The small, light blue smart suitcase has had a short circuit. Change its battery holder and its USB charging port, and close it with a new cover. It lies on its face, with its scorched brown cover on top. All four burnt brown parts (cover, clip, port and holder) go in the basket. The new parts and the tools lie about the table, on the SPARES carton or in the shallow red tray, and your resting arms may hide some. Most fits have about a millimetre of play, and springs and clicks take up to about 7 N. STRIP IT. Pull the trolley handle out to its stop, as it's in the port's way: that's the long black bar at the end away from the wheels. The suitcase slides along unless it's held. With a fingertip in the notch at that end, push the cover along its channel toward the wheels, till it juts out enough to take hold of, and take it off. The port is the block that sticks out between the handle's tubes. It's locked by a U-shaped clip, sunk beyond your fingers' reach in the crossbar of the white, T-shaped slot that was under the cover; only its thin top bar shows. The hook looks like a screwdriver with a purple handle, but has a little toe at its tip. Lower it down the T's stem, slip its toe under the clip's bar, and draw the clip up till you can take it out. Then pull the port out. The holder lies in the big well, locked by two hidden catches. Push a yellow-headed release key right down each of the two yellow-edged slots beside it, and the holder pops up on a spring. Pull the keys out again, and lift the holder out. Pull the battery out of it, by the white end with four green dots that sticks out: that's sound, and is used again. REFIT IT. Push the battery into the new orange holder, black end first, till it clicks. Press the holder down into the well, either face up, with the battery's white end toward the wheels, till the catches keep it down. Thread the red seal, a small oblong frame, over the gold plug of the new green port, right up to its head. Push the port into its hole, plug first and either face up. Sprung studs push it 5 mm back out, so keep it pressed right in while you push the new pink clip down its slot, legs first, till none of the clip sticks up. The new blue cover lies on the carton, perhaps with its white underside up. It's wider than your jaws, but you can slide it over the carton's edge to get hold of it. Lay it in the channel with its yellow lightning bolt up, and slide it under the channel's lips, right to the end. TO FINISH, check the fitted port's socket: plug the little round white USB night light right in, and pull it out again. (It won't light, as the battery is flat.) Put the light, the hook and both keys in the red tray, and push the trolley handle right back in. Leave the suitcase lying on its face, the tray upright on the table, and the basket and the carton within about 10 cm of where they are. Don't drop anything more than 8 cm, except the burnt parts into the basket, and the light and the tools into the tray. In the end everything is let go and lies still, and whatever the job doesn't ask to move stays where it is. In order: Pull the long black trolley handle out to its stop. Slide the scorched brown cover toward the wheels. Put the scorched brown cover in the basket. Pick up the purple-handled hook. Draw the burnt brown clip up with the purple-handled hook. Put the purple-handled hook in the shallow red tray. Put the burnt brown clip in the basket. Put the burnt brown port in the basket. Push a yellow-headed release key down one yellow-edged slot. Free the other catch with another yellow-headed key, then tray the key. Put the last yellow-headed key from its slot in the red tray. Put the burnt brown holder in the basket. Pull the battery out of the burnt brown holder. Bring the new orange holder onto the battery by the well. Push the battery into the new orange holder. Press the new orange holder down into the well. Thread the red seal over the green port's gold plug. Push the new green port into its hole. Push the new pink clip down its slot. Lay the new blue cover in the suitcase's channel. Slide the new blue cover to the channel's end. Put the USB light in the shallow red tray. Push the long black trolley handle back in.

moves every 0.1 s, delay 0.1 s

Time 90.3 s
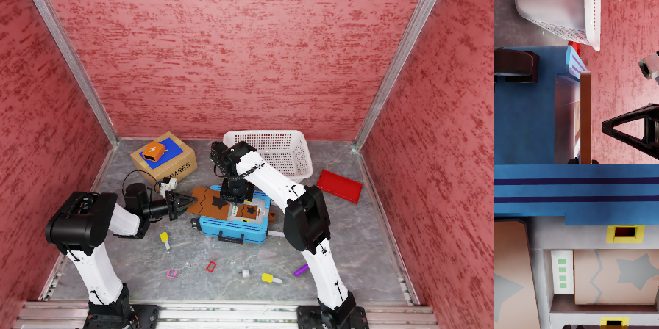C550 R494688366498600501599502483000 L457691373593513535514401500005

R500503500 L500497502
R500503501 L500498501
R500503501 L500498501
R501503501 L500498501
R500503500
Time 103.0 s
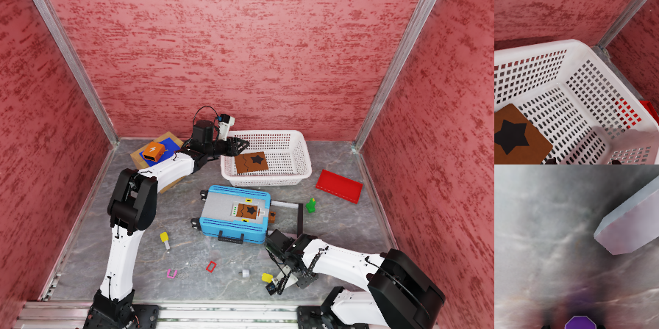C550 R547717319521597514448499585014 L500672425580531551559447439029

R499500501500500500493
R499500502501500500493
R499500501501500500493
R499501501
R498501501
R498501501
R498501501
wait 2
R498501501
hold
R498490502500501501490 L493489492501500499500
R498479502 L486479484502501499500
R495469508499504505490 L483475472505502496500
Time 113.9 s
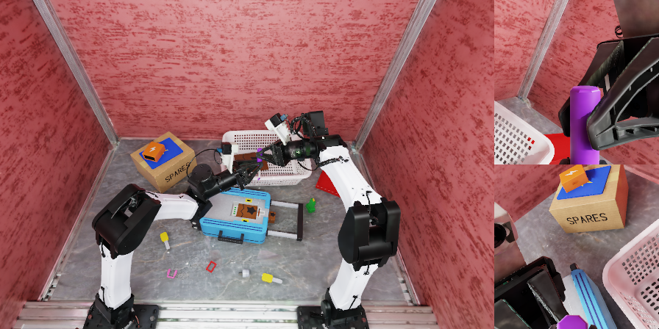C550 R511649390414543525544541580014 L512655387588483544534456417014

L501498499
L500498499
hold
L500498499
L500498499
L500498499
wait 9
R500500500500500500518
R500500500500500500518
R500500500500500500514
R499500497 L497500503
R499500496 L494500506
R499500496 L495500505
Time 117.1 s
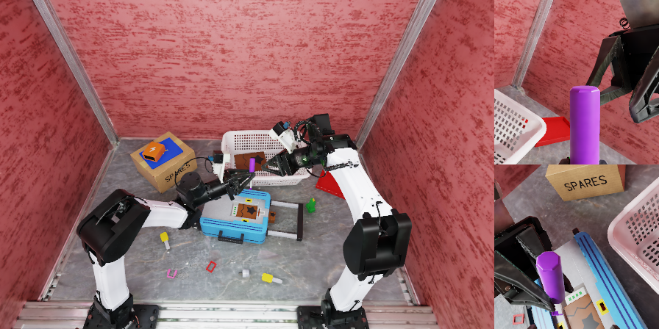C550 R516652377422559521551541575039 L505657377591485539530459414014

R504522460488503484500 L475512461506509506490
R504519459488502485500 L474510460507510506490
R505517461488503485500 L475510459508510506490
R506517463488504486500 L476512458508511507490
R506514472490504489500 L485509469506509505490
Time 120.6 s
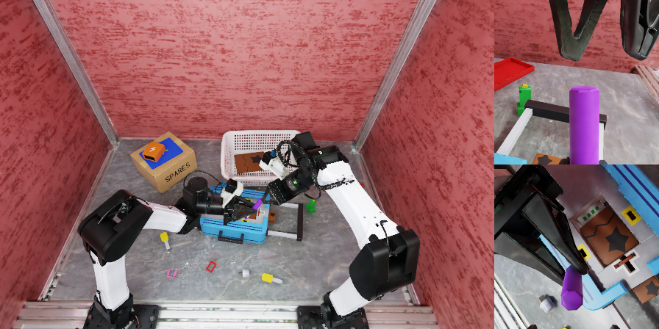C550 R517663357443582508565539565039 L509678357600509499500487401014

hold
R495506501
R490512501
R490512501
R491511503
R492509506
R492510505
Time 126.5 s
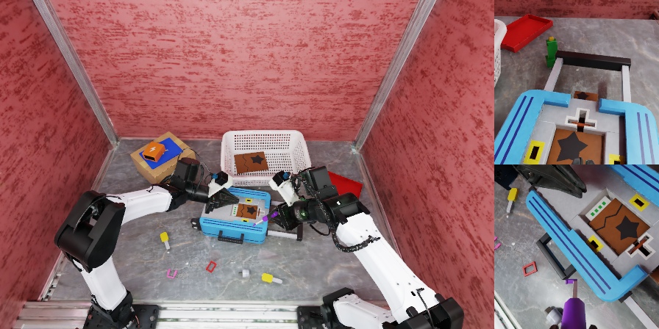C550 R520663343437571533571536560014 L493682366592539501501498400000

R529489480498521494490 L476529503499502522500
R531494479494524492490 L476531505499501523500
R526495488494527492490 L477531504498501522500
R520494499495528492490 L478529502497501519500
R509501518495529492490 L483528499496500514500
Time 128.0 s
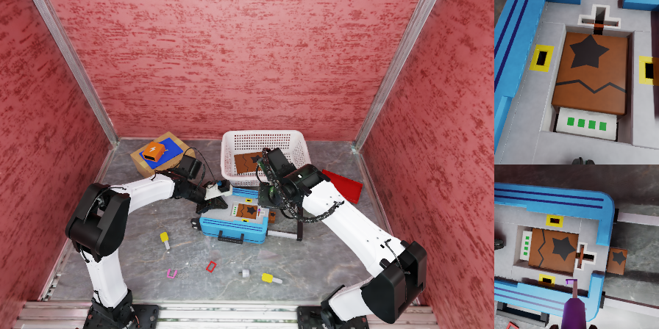C550 R516667360485592536598518496014 L484697369576565501500501400000

R506508510494510487490 L489526491492498507500
R508507506495508488490 L489526491493498507500
R506506507496507489490 L489526491492498507500
R506506507497506490490 L489526491492498507500
R508506504499504492490 L489526491492498507500
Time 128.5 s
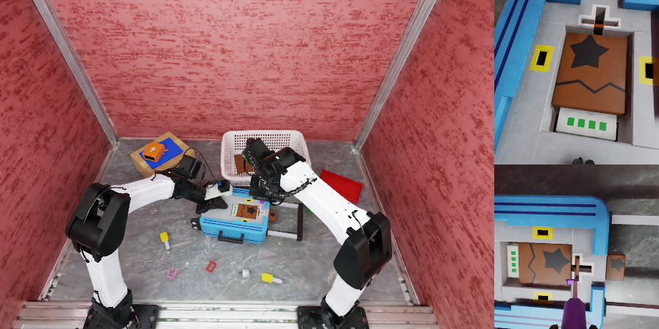C550 R514671364495596528599509486014 L484697369576565501500501400000

R509505502501503493490 L489526491492498507500
R509505501502502494490 L490525491492498507500
R509508501502501494490 L490525491492498507500
R509510500501501494490 L490525491492498507500
R508506501502501494490 L490525491492498507500
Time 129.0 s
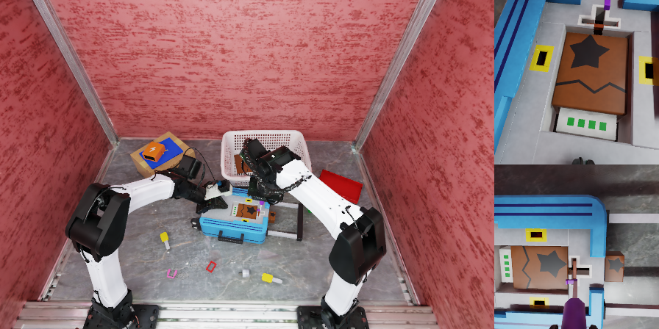C550 R515674363498597525599506485014 L484697369576565501500501400000

R507502503503501495490 L490525491492498507500
R506501503503501495490 L490525491492498507500
R506501503503501495490 L490525491492498507500
R507501503503501495490 L490525491492498507500
R507501503503501495490 L490525491492498507500
R506501502503501496490 L490525491492498507500
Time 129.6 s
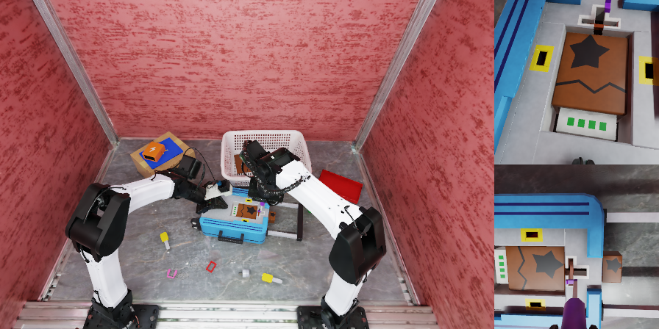C550 R516674364499596526599505484014 L484697369576565501500501400000

R505501501502501497490 L490525491492498507500
R503500501 L490525491492498507500
R501498501 L490525491492498507500
R500498500 L490525491492498507500
L490525491492498507500
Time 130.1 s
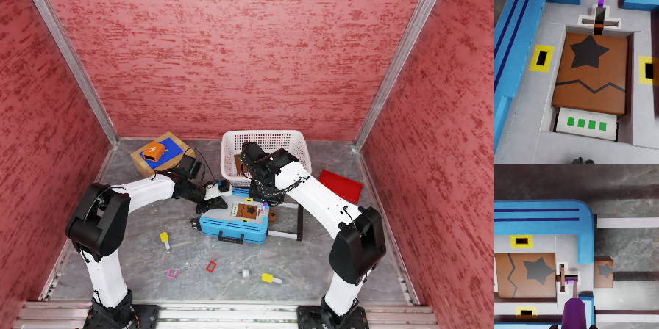C550 R517675364503596528599502483014 L484697369576565501500501400000

R499498500 L490525491492498507500
L490525491492498507500
L490525491492498507500
L490525491492498507500
L490525491492498507500
L490525491492498507500
L490525491492498507500
L489525491492498507500
L490525491492498507500
L490525491492498507500
L490525491492498507500
L490525491492498507500
L490525491492498507500
R499501500499499500490 L490525491492498507500
R499504500499499499490 L490525491492498507500
R499507500498499499490 L490525491492498507500
R499510501497500498490 L490525491492498507500
R499513501496500497490 L490525491492498507500
R499515501496500497490 L490525491492498507500
R499518501495500497490 L489525491492498507500
R500518501495500496490 L490525491492498507500
R500516500495499497490 L490525491492498507500
R500514500496499497490 L490525491492498507500
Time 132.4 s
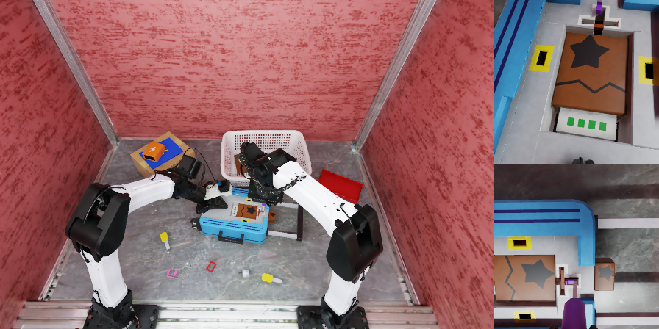C550 R516678365504597526599500483014 L484697369576565501500501400000

R500511500497500498490 L490525491492498507500
R500510500497500498490 L490525491492498507500
R500510500497500498490 L490525491492498507500
R500510500497499498490 L490525491492498507500
R500509500497500498490 L490525491492498507500
R500506500 L490525491492498507500
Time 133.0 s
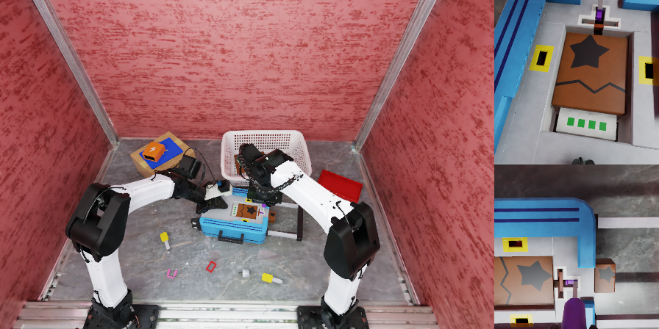C550 R516680365505597524599499483014 L484697369576565501500501400000

R500502500 L490525491492498507500
L490525491492498507500
L490525491492498507500
L490525491492498507500
L490525491492498507500
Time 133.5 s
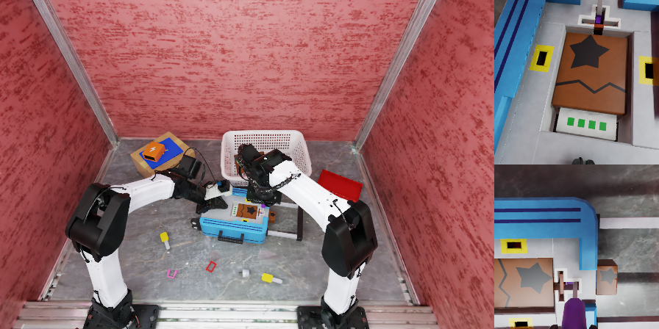C550 R516680365505597523599498483014 L484697369576565501500501400000

L490525491492498507500
R501503499501500501490 L490525491492498507500
R500506500502500502490 L490525491492498507500
R500509500503500502490 L490525491492498507500
R500507500503500502490 L490525491492498507500
R500502500503500502490 L490525491492498507500
L490525491492498507500
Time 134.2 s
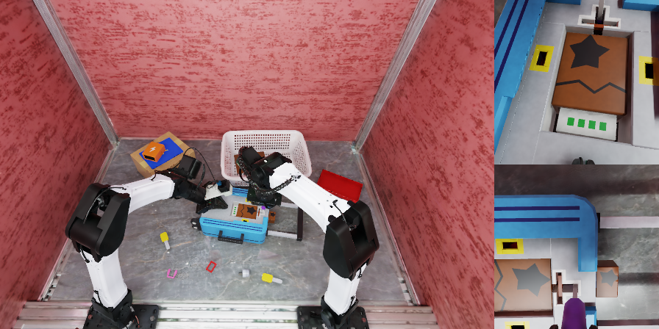C550 R516682365505597524599499483014 L484697369576565501500501400000

L490525491492498507500
L490525491492498507500
L490525491492498507500
L490525491492498507500
L490525491492498507500
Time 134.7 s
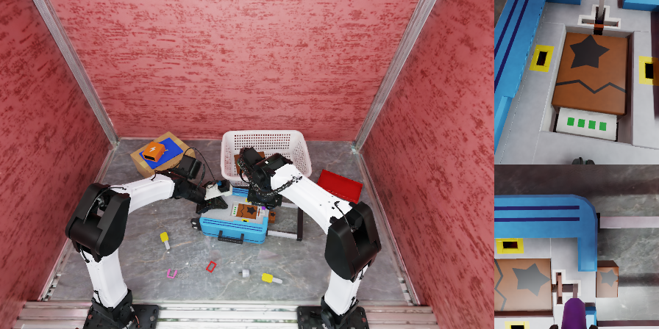C550 R516682365504597525599500483014 L484697369576565501500501400000

R499502501 L490525491492498507500
R499502501 L490525491492498507500
R496501502 L490525491492498507500
R493500502 L490525491492498507500
R490500503 L490525491492498507500
R489499503 L490525491492498507500
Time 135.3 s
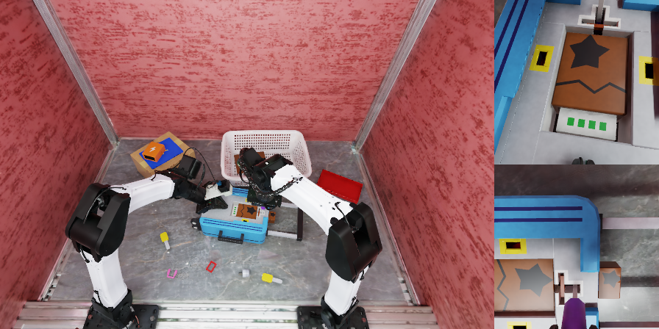C550 R516682365504596526599500484014 L484697369576565501500501400000

R491499503 L490525491492498507500
R491499502 L490525491492498507500
R491498501 L490525491492498507500
R491498501 L489525491492498507500
R492498501 L490525491492498507500
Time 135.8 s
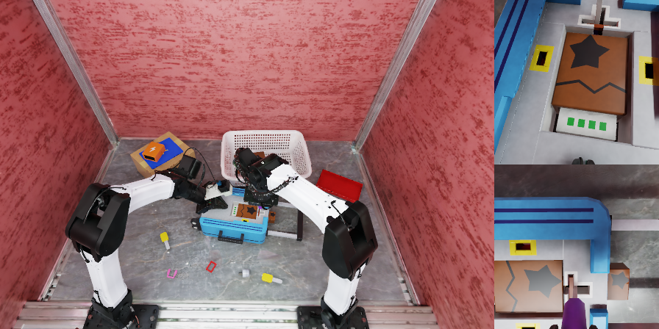C550 R513682365505596526599499484014 L484697369576565501500501400000

R493498501 L490525491492498507500
R493498501 L490525491492498507500
R494498501 L490525491492498507500
R494498501 L490525491492498507500
R495498501 L489525491492498507500
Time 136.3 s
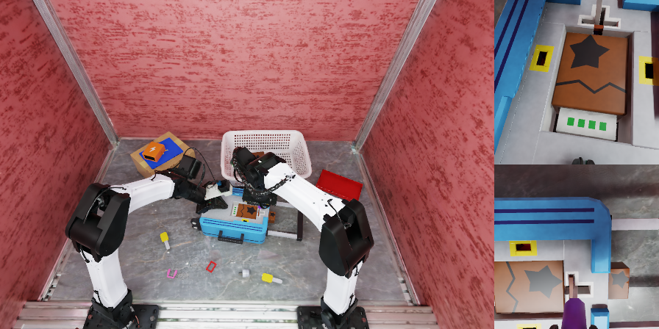C550 R513682365507597525599498483014 L484697369576565501500501400000

R496498501 L490525491492498507500
R496498501 L490525491492498507500
R496498501 L490525491492498507500
R496498501 L490525491492498507500
R496498501 L490525491492498507500
R496498501 L490525491492498507500
R496498501 L490525491492498507500
R496498501 L490525491492498507500
R496498501 L489525491492498507500
R496498501 L490525491492498507500
R496498501 L490525491492498507500
R496498501 L490525491492498507500
R496498501 L490525491492498507500
R496499501 L490525491492498507500
R497499501 L490525491492498507500
R497499501 L490525491492498507500
R497499501 L490525491492498507500
R497499501 L489525491492498507500
R497499501 L490525491492498507500
R498496501 L490525491492498507500
R499494501 L490525491492498507500
R500491501 L490525491492498507500
R501489500 L490525491492498507500
R501490500 L490525491492498507500
R501491501 L490525491492498507500
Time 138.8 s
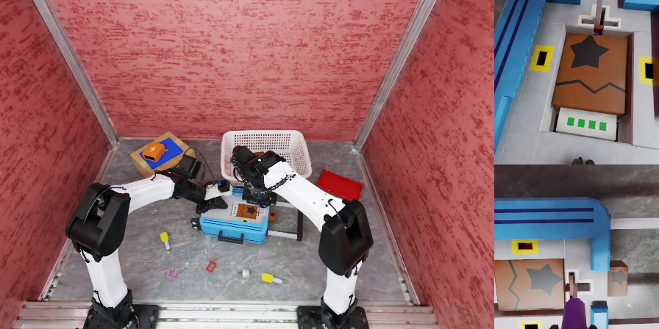C550 R513681365507597525599498483014 L484697369576565501500501400000

R501490501 L490525491492498507500
R501490501 L490525491492498507500
R501492501 L490525491492498507500
R501494501 L490525491492498507500
R501495501 L490525491492498507500
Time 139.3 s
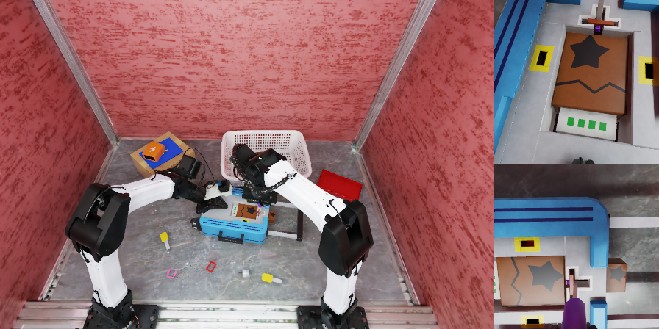C550 R513679365506597525599498483014 L484697369576565501500501400000

R501495501 L490525491492498507500
R501495501 L490525491492498507500
R501495501 L490525491492498507500
R501495501 L490525491492498507500
R501495502 L490525491492498507500
R501494502 L490525491492498507500
R501493502 L490525491492498507500
R501494502 L490525491492498507500
R501495502 L490525491493498507500
R501496502 L490525491492498507500
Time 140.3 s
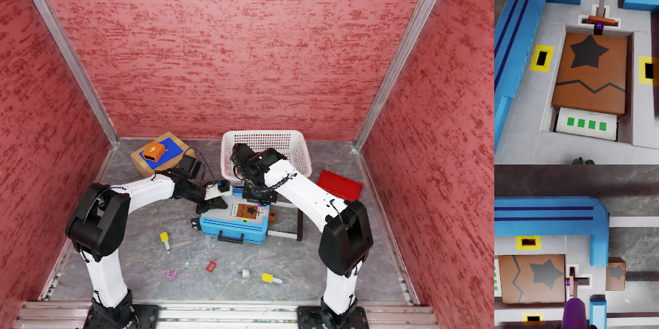C550 R513678365506597524599498484014 L484697369576565501500501400000

R501496502 L490525491492498507500
R501496502 L490525491492498507500
R501496502 L490525491492498507500
R501496502 L490525491492498507500
R501496502 L490525491492498507500
R502501502 L490525491492498507500
R503506502 L490525491492498507500
R503507501 L490525491492498507500
R504509501 L490525491492498507500
R504511501 L490525491492498507500
R504510502 L490525491492498507500
R504510502 L490525491492498507500
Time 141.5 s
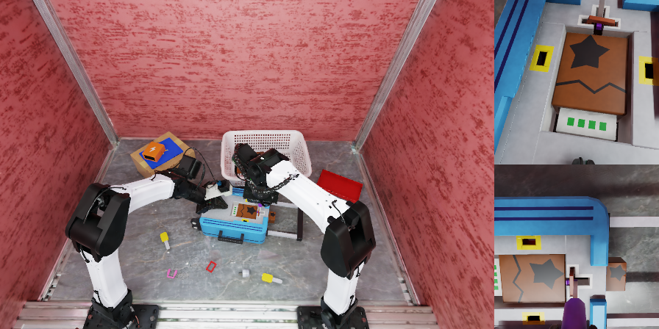C550 R513678365504597525599500484014 L484697369576565501500501400000

R503510502 L490525491492498507500
R503510502 L490525491492498507500
R506510501 L490525491492498507500
R509510501 L490525491492498507500
R511510501 L490525491492498507500
R513510500 L490525491492498507500
R515510500 L490525491492498507500
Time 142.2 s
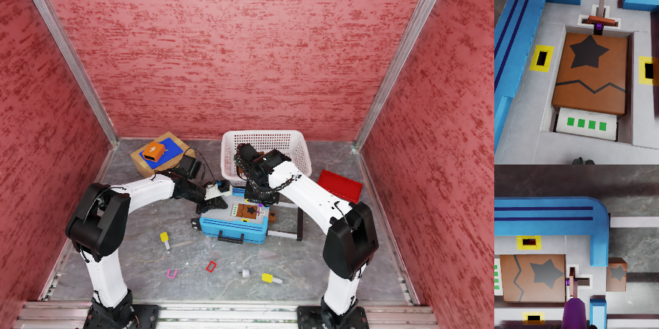C550 R514678365502597526599502484014 L484697369576565501500501400000

R516510500500501497490 L490525491492498507500
R515510500500501496490 L490525491492498507500
R515510500500501495490 L490525491492498507500
R514510499500501495490 L490525491492498507500
R514510500500502495490 L490525491492498507500
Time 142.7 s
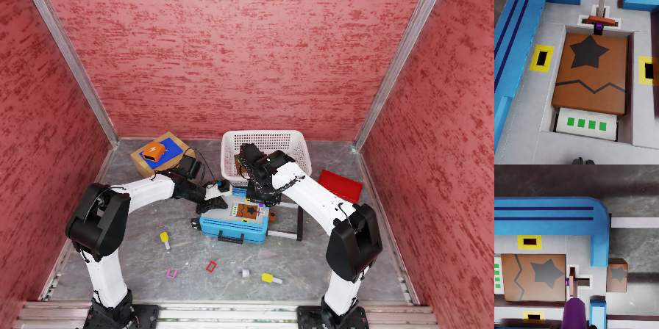C550 R514678365500597526599504485014 L484697369576565501500501400000

R514510500500502495490 L490525491492498507500
R514510500499502494490 L490525491492498507500
R513509499499502494490 L490525491492498507500
R513507498499501494490 L490525491492498507500
R513506498499501494490 L490525491492498507500
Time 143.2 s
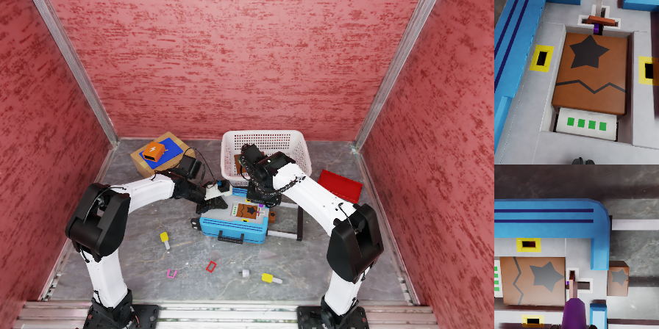C550 R514680365499596526599505484014 L484697369576565501500501400000

R511504497499501495490 L490525491492498507500
R510501496499501495490 L490525491492498507500
R510501496499501495490 L490525491492498507500
R510501496499501495490 L490525491492498507500
R510501496499501495490 L490525491492498507500
R509501496499501495490 L490525491492498507500
R507500497499500496490 L490525491492498507500
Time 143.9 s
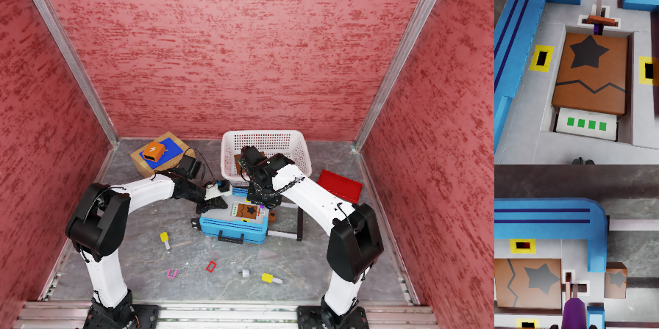C550 R516681365502596526599503484014 L484697369576565501500501400000

R504500497 L490525491492498507500
R502500498 L490525491492498507500
L490525491492498507500
L490525491492498507500
R500495499 L490525491492498507500
R500490499 L490525491492498507500
R501486499 L490525491492498507500
R501482499 L490525491492498507500
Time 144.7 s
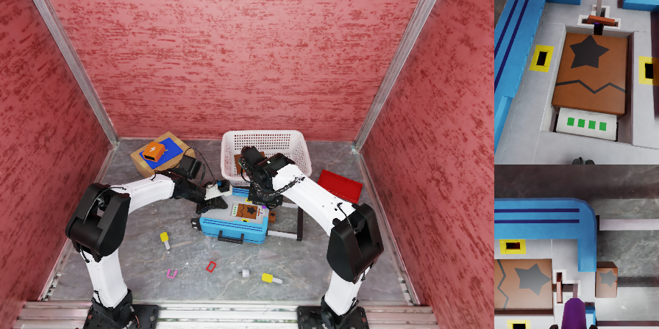C550 R517680365503596526599501484014 L484697369576565501500501400000

R504478498 L489525491492498507500
R506475498 L490525491492498507500
R506481498 L490525491492498507500
R503488498 L490525491492498507500
R500495498 L490525491492498507500
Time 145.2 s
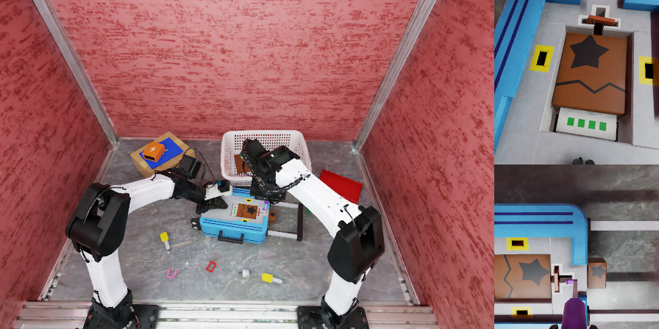C550 R519673365505596527599500484014 L484697369576565501500501400000

R498498499 L490525491492498507500
R497497501 L490525491492498507500
R496497502 L490525491492498507500
R496498502 L490525491492498507500
R497500501 L490525491492498507500
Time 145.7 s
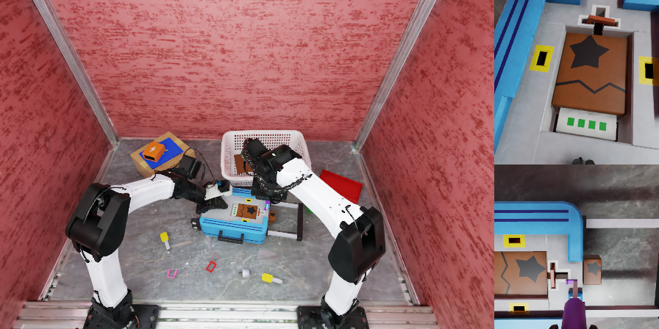C550 R519672365505596527599500484014 L484697369576565501500501400000

R497502499 L490525491492498507500
R497503499 L489525491492498507500
R498502499 L490525491492498507500
R498502500 L490525491492498507500
R499502500 L490525491492498507500
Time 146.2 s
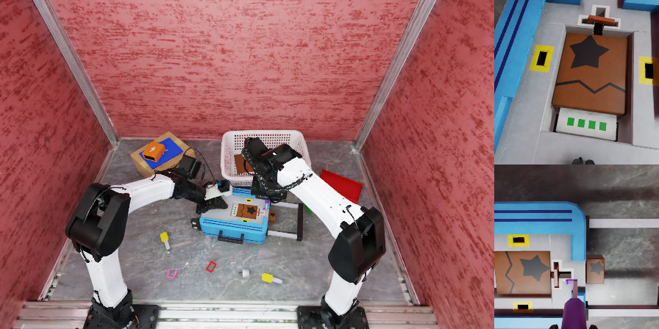C550 R518672364503596526599501484014 L484697369576565501500501400000

R499502500 L490525491492498507500
R500502500 L490525491492498507500
R500502500 L489525491492498507500
R500502501 L490525491492498507500
R500502500 L490525491492498507500
L490525491492498507500
L490525491492498507500
L490525491492498507500
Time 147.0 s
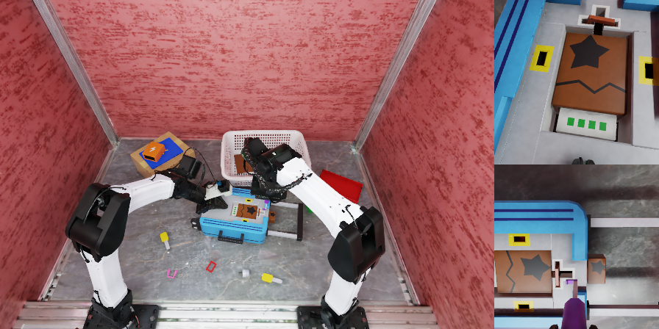C550 R518672364503597526599501484014 L484697369576565501500501400000

R507490504501500501490 L490525491492498507500
R514479507503500502490 L490525491492498507500
R526479514506499503490 L490525491492498507500
R535484516509498504490 L490525491492498507500
R540489516511497505490 L490525491492498507500
R527491512510496504490 L490525491492498507500
R523492517512495505490 L490525491492498507500
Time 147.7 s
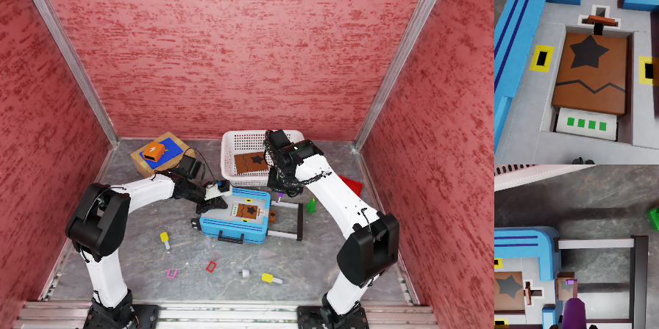C550 R534669370502595531598504481014 L484697369576565501500501400000

R523494521513494506490 L490525491492498507500
R530497522514494507490 L490525491492498507500
R524493519513496505490 L490525491492498507500
R521491521514494505490 L490525491492498507500
R521491523515493506490 L490525491492498507500
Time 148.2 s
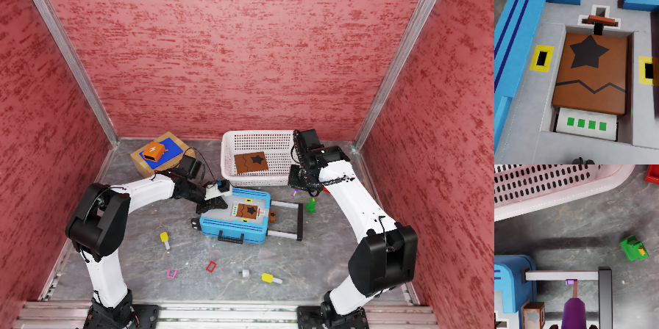C550 R546670376498592540598510483014 L484697369576565501500501400000

R529493524516494507490 L490525491492498507500
R524492520514495505490 L490525491492498507500
R521490521515494505490 L490525491492498507500
R520489523516492505490 L489525491492498507500
R527491525517493506490 L490525491492498507500
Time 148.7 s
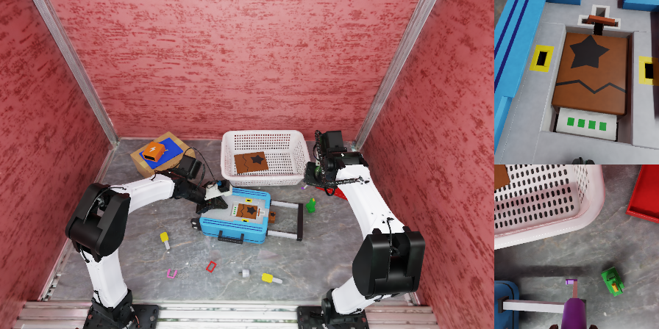C550 R558672382491587548598517487014 L484697369576565501500501400000

R523490521515495504490 L490525491492498507500
R520491522516494504490 L490525491492498507500
R520492524516493505490 L490525491492498507500
R527496526516493506490 L490525491492498507500
R522496522513494504490 L490525491492498507500
